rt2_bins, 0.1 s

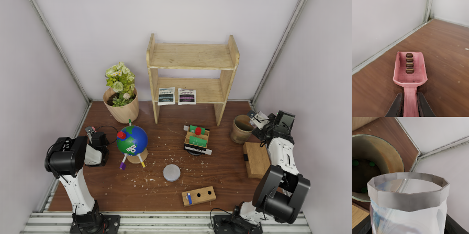R 405 -475 187, 78 -16 -61, 39 -63 67, 77. L 427 426 25, 72 56 -41, 61 -79 0, 22. Camera -125 -42 883, 64 0 -77, 0 -100 0

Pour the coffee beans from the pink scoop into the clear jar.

0 128 128 128 128 128 128 82 128 128 129 129 126 127 213
